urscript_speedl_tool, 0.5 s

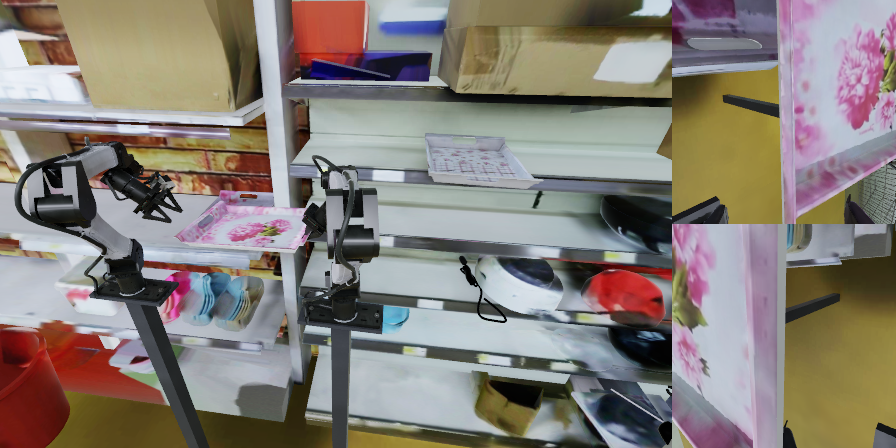R -87 508 799, -58 79 19, 77 61 -18, 3. L -498 475 872, 68 72 11, 73 -67 -15, 57. Camera 855, 0 50 86, 100 0 0

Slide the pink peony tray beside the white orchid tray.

speedl(in_tool([-0.002, 0.001, 0.002, 0.00, 0.00, 0.00]), a=5) # right
rq_move(255) # right
speedl(in_tool([-0.001, 0.000, 0.000, 0.00, 0.00, 0.01]), a=5) # left
rq_move(97) # left
